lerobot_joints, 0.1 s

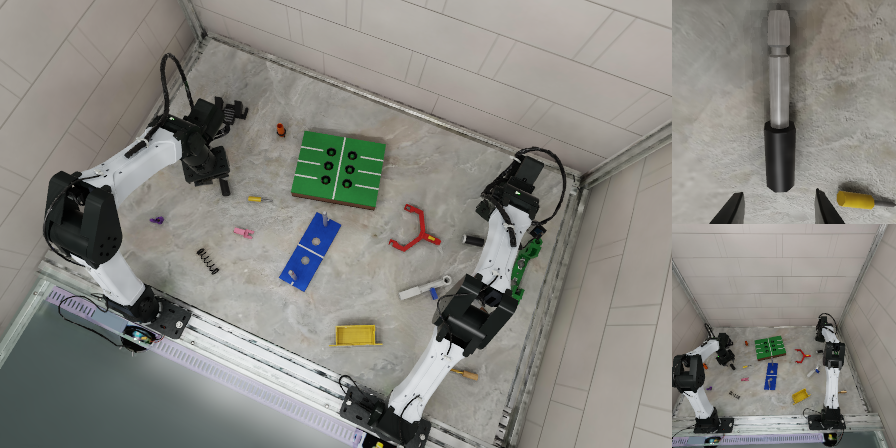R joints -6 144 127 -50 4 103, 577 -377 45, 37 -13 -92, 87 -30 39, 39. L joints 0 109 78 -56 2 -42, 355 291 64, 4 -2 -100, 64 -77 4, 38. Camera 128 -128 1012, 24 10 -97, 40 -92 0
{"right_j1.pos": -5.9, "right_j2.pos": 144.4, "right_j3.pos": 127.3, "right_j4.pos": -50.0, "right_j5.pos": 4.5, "right_j6.pos": 102.5, "right_grip.pos": 40, "left_j1.pos": -0.3, "left_j2.pos": 109.0, "left_j3.pos": 77.9, "left_j4.pos": -56.3, "left_j5.pos": 1.8, "left_j6.pos": -41.6, "left_grip.pos": 40}

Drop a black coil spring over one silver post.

{"right_j1.pos": -5.4, "right_j2.pos": 143.8, "right_j3.pos": 126.7, "right_j4.pos": -47.4, "right_j5.pos": 5.8, "right_j6.pos": 103.6, "right_grip.pos": 41, "left_j1.pos": -0.3, "left_j2.pos": 109.0, "left_j3.pos": 77.9, "left_j4.pos": -56.3, "left_j5.pos": 1.8, "left_j6.pos": -41.6, "left_grip.pos": 41}
